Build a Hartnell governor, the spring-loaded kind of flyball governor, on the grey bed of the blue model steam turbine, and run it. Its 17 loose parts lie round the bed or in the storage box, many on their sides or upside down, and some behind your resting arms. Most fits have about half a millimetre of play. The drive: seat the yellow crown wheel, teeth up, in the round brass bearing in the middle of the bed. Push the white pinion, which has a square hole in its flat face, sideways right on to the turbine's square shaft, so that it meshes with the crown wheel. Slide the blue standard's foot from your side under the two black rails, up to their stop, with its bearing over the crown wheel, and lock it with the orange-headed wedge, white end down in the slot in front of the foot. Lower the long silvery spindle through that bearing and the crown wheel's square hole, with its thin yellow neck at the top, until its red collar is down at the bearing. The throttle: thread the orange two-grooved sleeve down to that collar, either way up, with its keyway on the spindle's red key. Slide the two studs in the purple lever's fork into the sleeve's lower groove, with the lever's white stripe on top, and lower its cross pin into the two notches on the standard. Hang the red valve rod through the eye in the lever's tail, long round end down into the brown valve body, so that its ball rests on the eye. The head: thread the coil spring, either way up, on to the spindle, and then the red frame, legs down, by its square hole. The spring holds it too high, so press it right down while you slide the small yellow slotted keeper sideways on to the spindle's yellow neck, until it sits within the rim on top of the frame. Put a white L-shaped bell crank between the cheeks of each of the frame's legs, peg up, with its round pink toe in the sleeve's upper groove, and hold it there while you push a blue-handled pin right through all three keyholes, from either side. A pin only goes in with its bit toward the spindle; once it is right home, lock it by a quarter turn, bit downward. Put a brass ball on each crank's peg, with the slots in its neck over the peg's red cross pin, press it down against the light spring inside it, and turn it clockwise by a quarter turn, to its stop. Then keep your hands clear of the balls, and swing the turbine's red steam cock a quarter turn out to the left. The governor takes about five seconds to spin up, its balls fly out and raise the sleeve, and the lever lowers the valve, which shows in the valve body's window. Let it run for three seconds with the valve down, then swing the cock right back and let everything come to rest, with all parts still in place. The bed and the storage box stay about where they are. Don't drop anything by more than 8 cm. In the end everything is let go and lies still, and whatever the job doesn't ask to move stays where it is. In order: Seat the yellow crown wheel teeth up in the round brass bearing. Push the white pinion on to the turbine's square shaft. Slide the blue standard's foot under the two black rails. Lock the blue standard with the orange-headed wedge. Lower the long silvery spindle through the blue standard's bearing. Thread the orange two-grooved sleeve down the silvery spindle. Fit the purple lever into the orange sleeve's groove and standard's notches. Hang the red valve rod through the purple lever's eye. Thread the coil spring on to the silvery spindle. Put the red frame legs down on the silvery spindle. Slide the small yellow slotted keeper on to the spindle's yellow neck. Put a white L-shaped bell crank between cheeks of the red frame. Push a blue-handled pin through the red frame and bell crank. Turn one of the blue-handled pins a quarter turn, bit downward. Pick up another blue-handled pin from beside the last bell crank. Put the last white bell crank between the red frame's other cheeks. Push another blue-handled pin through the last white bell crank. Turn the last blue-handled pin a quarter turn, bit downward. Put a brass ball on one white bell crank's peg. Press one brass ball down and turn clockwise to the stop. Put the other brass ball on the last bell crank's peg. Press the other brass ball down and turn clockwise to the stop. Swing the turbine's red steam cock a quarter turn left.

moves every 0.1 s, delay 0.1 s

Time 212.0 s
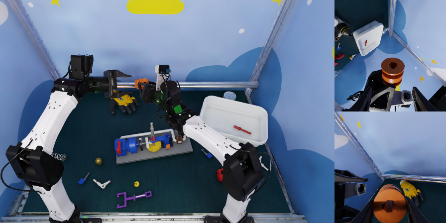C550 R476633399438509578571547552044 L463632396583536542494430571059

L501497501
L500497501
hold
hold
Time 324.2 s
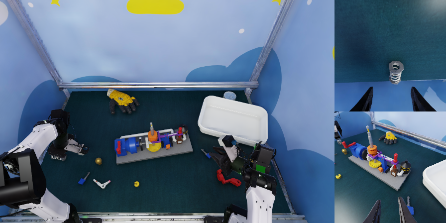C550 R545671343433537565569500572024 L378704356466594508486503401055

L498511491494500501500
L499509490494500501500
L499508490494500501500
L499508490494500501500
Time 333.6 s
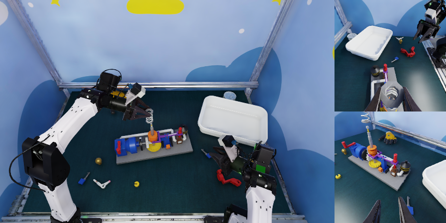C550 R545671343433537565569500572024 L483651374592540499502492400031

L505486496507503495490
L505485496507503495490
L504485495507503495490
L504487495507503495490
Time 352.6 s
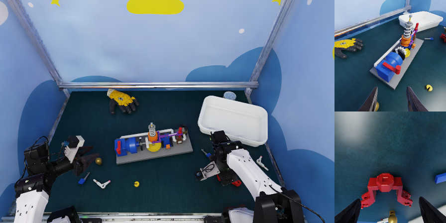C550 R560706335515598510467496594083 L429672342565539565571500430042

R502501494497500498500
R502501496
R501500498
hold
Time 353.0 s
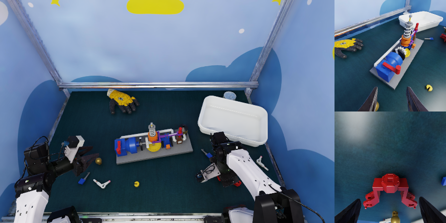C550 R561707333516598507466499594083 L429672342565539565571500430042

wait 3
R499499502
R500499502
hold
R500499502
R499499501
R499499501
R499499502
R500499501
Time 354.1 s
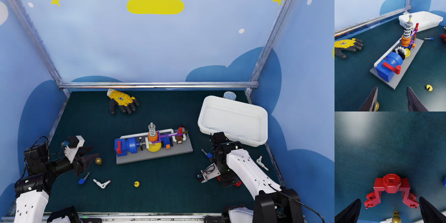C550 R561707333517598506467500594083 L429672342565539565571500430042

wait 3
R501508503
R503515504499500501500
R503516504
R503518501
R502518501
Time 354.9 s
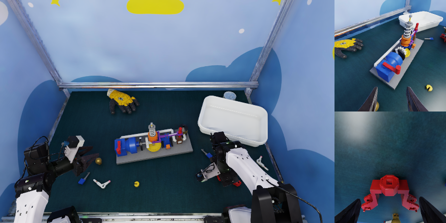C550 R562709334517598505468500595083 L429672342565539565571500430042

R501514500
R501514500
R501513500
R502515499
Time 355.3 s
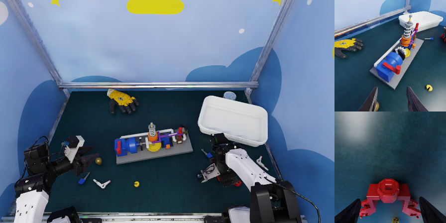C550 R562712334517598506468500595083 L429672342565539565571500430042

R502515499
R502515499
R501514500
R501512499
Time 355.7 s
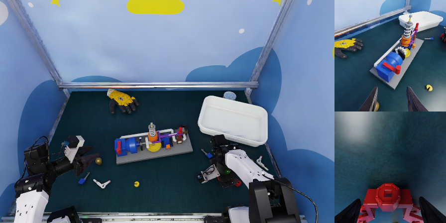C550 R563715335517598506468500595083 L429672342565539565571500430042

R500509499
R500507498
R500506497
R501507496
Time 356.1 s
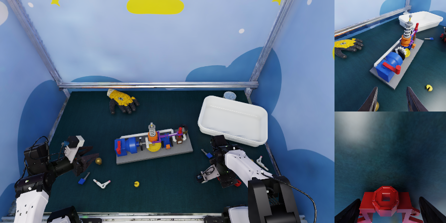C550 R563716335517598506468499595083 L429672342565539565571500430042

R501507496
R500505497
R499502499
hold
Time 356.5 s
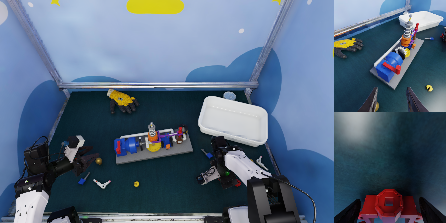C550 R563718334517598505467500594083 L429672342565539565571500430042

hold
hold
R499500499500500501460
R499500499500500501460
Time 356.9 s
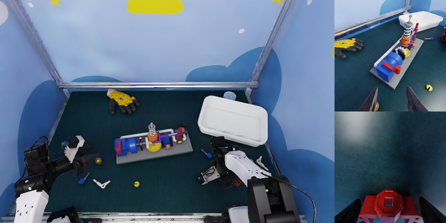C550 R563718334517598506467500594074 L429672342565539565571500430042

R499500500500500501460
R500500500500500501460
R500500500500500501460
R500500500500500501460
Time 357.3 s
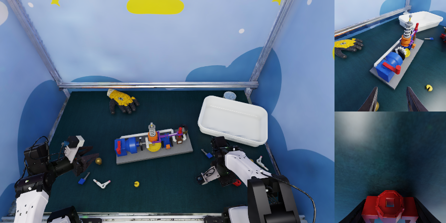C550 R563718334516598505467500594062 L429672342565539565571500430042

hold
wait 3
R492480507503501503490
R486460514505503506490
R476447525508507512490
